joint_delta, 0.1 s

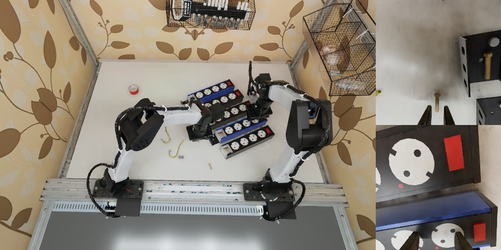R joints 4 101 68 -51 -1 -9, 331 -278 59, 8 2 -100, 23 -97 0, 40. L joints -56 121 87 -52 -5 -71, 239 -21 24, 9 0 -100, 27 -96 2, 15. Camera -184 17 884, 50 1 -87, 2 -100 0

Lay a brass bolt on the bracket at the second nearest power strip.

R500506494503501500499 L500512495509497500499
